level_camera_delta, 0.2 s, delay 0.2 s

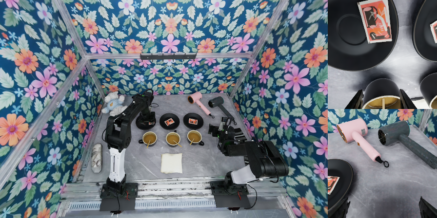R 379 796 503, 8 41 91, 99 3 -10, 96. L -98 777 510, 13 99 0, 99 -13 -4, 48. Camera 876, 0 77 64, 100 0 0

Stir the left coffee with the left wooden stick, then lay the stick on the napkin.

R500500500 L497480447510504522491
